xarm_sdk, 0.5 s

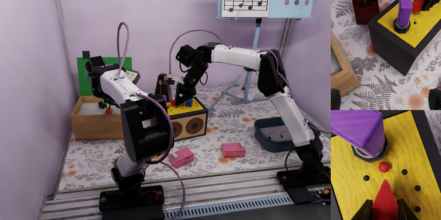R 350 92 160, 5 46 -88, 99 -14 -1, 18. L 242 277 233, 62 -48 -62, -61 -79 1, 71. Camera -568 289 688, 84 -13 -52, -15 -99 1
right.set_servo_cartesian([350.1, 92.3, 159.7, -179.2, -27.8, 81.9])
right.set_gripper_position(160)
left.set_servo_cartesian([241.6, 276.9, 233.4, 179.2, -51.4, -37.0])
left.set_gripper_position(650)

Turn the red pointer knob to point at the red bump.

right.set_servo_cartesian([352.2, 96.2, 163.5, -179.8, -29.3, 82.6])
right.set_gripper_position(114)
left.set_servo_cartesian([241.6, 276.9, 233.4, 179.2, -51.5, -37.1])
left.set_gripper_position(657)
